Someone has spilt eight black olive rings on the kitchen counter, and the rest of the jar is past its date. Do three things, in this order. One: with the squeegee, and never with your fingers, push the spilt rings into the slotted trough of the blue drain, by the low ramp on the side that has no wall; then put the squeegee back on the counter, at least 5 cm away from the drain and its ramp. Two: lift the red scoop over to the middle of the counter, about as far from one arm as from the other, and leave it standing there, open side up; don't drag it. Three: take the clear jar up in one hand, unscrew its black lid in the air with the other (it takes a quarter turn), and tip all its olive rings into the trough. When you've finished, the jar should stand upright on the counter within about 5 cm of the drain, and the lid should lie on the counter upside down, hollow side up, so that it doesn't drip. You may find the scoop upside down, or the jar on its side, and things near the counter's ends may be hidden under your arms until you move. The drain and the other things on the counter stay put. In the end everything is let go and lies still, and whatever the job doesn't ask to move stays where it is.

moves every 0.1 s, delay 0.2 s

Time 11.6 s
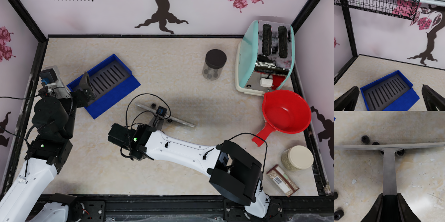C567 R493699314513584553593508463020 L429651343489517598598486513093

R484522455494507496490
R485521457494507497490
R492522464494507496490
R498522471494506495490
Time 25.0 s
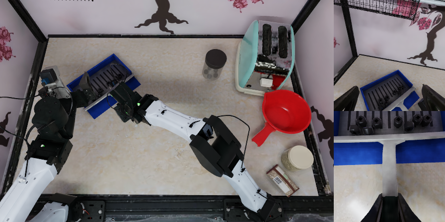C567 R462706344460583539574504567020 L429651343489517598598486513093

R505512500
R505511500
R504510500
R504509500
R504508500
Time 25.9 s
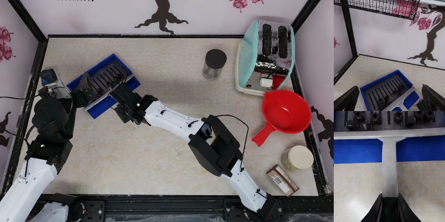C567 R462708344461583539574504567020 L429651343489517598598486513093

R503503500
R503502500
R503502500
R503501500
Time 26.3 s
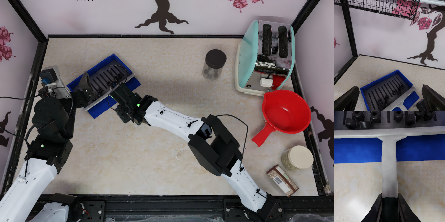C567 R462709344461584538574504567020 L429651343489517598598486513093

R503500500
R501499499
R499497498
R498496497
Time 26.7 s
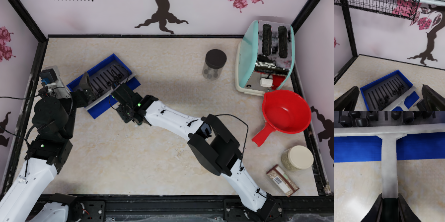C567 R463710344462584538575504566020 L429651343489517598598486513093

R498496497
R497481498502499502490
R495466499504498505490
R496445498507495508490
R498423497510491511490
R522424493509488508490
R541426494509486508490
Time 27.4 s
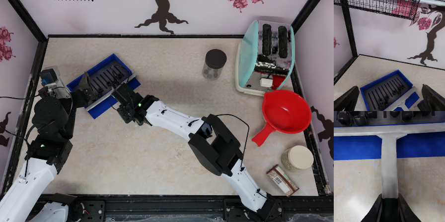C567 R465710343463585538574503567020 L429651343489517598598486513093

R559440490508485506490
R564453487507484506490
R560463481506482506490
R555467476506480508490
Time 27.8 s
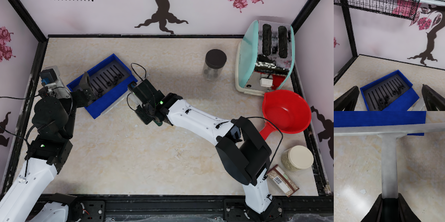C567 R486701339465587534569500572020 L429651343489517598598486513093

R551469472507479510490
R550471470508479511490
R548476468509480512490
R546480466509480512490
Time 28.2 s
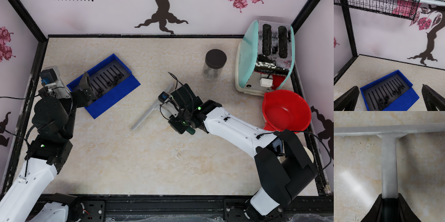C567 R514702328466591524561502579020 L429651343489517598598486513093

R540483472511483512490
R534484478513486513490
R520489489514489512490
R509495498514491512490
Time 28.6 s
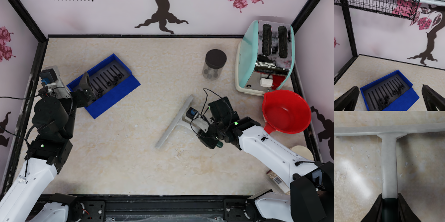C567 R536704315462590520554504584020 L429651343489517598598486513093

R496502504512491511490
R489508506511492510490
R486505508509493509490
R488506504506495507490
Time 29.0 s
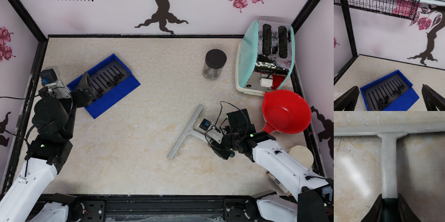C567 R545710309459589521552504585020 L429651343489517598598486513093

R491501502504496505490
R492498500503496504490
R493495500503497503490
R494495500503497503490
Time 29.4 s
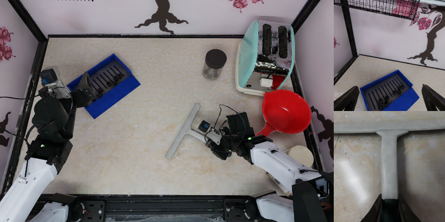C567 R543713310455586523550503587020 L429651343489517598598486513093

R494494500503497503490
R495494501502497503490
R495494500502497503490
R495494501502498503490
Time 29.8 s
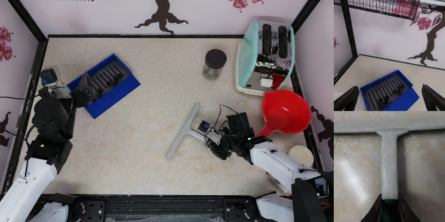C567 R543713310454586523550503587020 L429651343489517598598486513093

R495494501502498503490
R496494502502499502490
R496494503502499502490
R496494504502499502490
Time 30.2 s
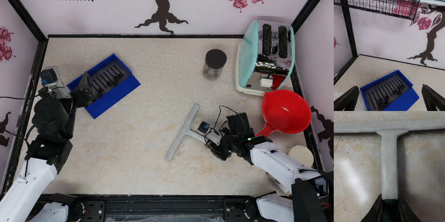C567 R543714310454586522549503587020 L429651343489517598598486513093

R496495504502499502490
R497495504
R498496504
R498496505
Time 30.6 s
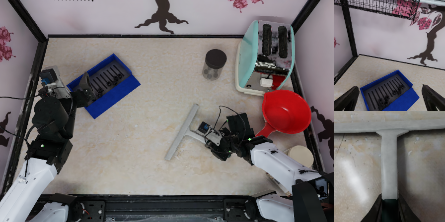C567 R542713309453585522548504588020 L429651343489517598598486513093

R499497504
R499497504
R499497504
R499497504
R499498504
R499499503
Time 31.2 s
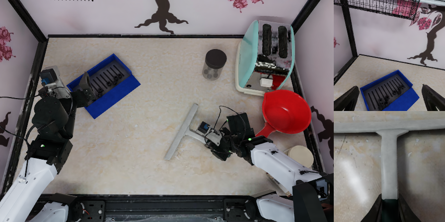C567 R542713310452585522547504588020 L429651343489517598598486513093

hold
hold
hold
hold
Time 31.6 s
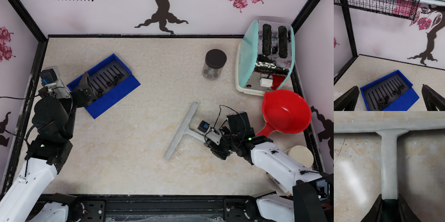C567 R542712310452584523547503588020 L429651343489517598598486513093

R500501500500501500530
R500501500500501500530
R501501499500500500527
R501502497499500499508
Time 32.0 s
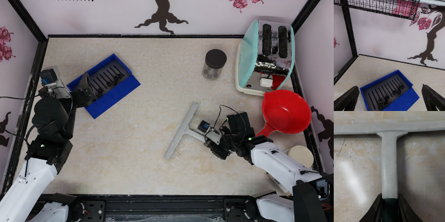C567 R542712311452584524547502588032 L429651343489517598598486513093

R502502496
R502502497
R502502497
R498489497503501501500
R495475498508500502500
R498462500510507503515
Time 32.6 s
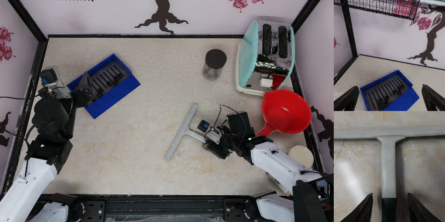C567 R541711311451584524547502588050 L429651343489517598598486513093

R504459500508514503515
R524471505498530501510
R541482511489542499500
R555490516482552498500
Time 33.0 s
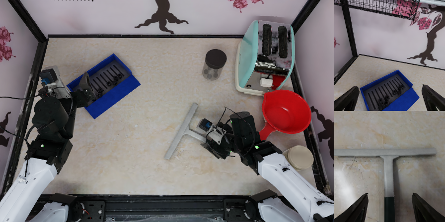C567 R539698311448577537551493586064 L429651343489517598598486513093

R563493515480557498500
R566493511481559498500
R567495507482560498500
R569495503484562498500
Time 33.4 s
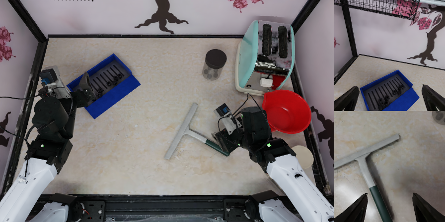C567 R553691316466581547583503555065 L429651343489517598598486513093

R570493501486562498500
R570490498489562498500
R570488496491562497500
R566487498495557496500
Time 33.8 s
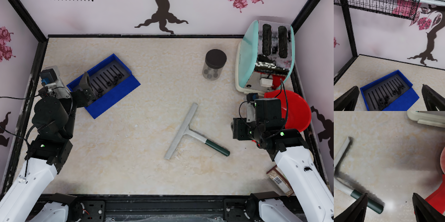C567 R571687319493588547600508500065 L429651343489517598598486513093

R563485500498553495500
R552492502500543495500
R544499504501534495500
R531514499499523496500
